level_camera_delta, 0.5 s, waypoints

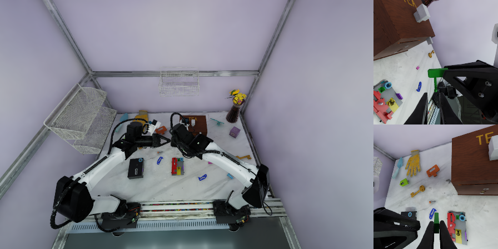R -50 630 411, -33 68 66, 92 38 8, 6. L -103 645 401, 92 33 22, 39 -84 -38, 15. Camera 904, 0 78 63, 100 0 0

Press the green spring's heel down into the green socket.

R492651488466497461494 L399578452498476544525
